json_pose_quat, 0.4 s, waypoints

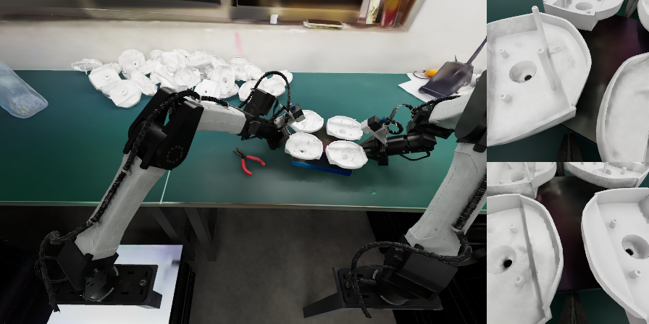R 390 -356 22, 28 78 -56, 94 -33 0, 0. L 441 -154 21, 19 -79 -58, -97 -24 0, 0. Camera -86 3 563, 62 1 -79, 1 -100 0
{"right": {"position": [0.390, -0.356, 0.022], "rotation": [0.271, -0.720, -0.509, -0.385], "gripper": 0.000}, "left": {"position": [0.441, -0.154, 0.021], "rotation": [0.285, 0.699, -0.547, 0.362], "gripper": 0.000}}

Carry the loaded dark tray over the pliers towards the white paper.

{"right": {"position": [0.368, -0.337, 0.014], "rotation": [0.335, -0.724, -0.473, -0.373]}, "left": {"position": [0.439, -0.178, 0.028], "rotation": [0.293, 0.662, -0.557, 0.408]}}
